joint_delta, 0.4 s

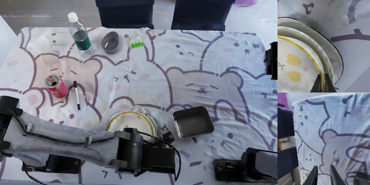R joints -6 70 72 -63 4 81, 288 -367 214, 46 -10 -88, -89 -6 -45, 23. L joints -92 95 66 -57 -14 -32, 33 23 73, 25 -8 -97, -85 -50 -18, 7. Camera -85 6 720, 46 4 -89, 5 -100 -2

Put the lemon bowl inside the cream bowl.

R500501500497503503501 L502497492535498503515
